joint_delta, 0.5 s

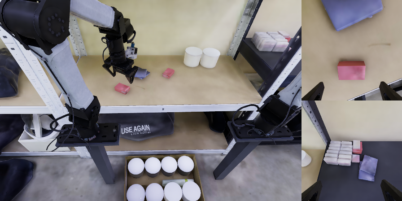R joints -64 90 95 -61 -49 -49, 274 -580 792, 84 0 -55, 1 -100 1, 95. L joints -23 84 53 -53 0 9, 242 210 547, 10 -4 -99, -53 -85 -2, 89. Camera -316 121 974, 70 -5 -72, -4 -100 2

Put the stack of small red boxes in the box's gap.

L509491488504517496501
